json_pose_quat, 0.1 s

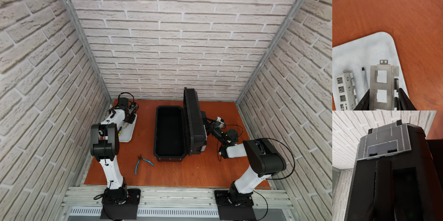R 393 -168 209, 77 62 13, -1 22 -98, 22. L 473 338 91, 46 5 -89, -28 -94 -20, 37. Camera -104 79 884, 64 -1 -77, 1 -100 2
{"right": {"position": [0.393, -0.168, 0.209], "rotation": [0.704, -0.567, 0.337, -0.262], "gripper": 0.022}, "left": {"position": [0.473, 0.338, 0.091], "rotation": [0.064, -0.958, 0.164, -0.228], "gripper": 0.037}}

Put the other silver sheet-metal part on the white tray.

{"right": {"position": [0.394, -0.168, 0.209], "gripper": 0.000}, "left": {"position": [0.475, 0.361, 0.082], "rotation": [0.084, -0.959, 0.085, -0.255], "gripper": 0.000}}
